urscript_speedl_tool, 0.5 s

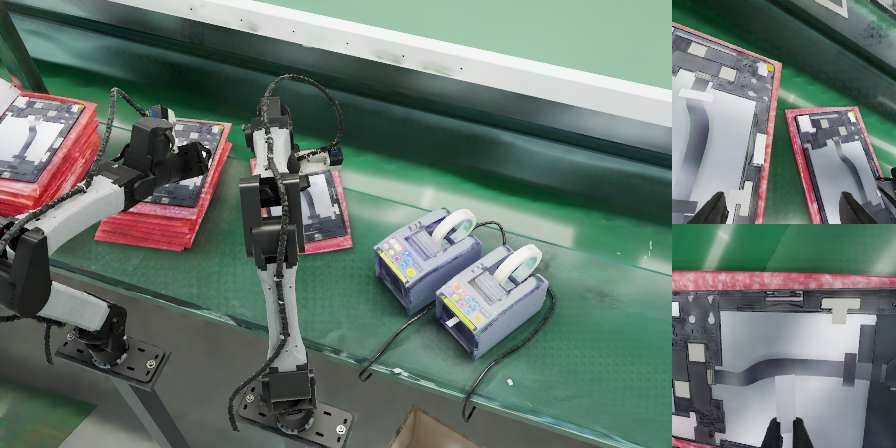R -92 1124 914, 24 93 26, 22 21 -95, 9. L -303 1018 903, 27 59 76, 93 -37 -4, 65. Camera 1203, -1 81 59, 100 1 0

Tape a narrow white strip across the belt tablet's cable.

speedl(in_tool([-0.014, -0.075, 0.021, 0.07, -0.03, 0.04]), a=5) # right
rq_move(239) # right
speedl(in_tool([0.000, 0.000, 0.000, 0.00, 0.00, 0.00]), a=5) # left
rq_move(76) # left
